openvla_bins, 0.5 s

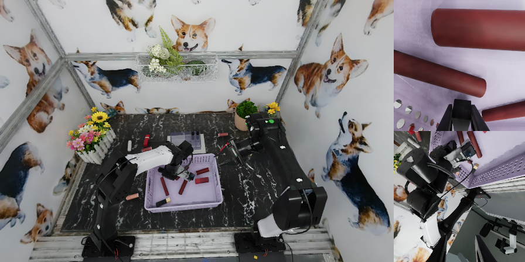R 86 109 704, -83 43 36, 44 90 -7, 34. L -131 214 942, -19 49 85, -33 79 -52, 21. Camera 889, 0 -64 -77

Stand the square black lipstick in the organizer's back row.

128 128 128 128 128 128 93 129 109 106 126 142 97 26
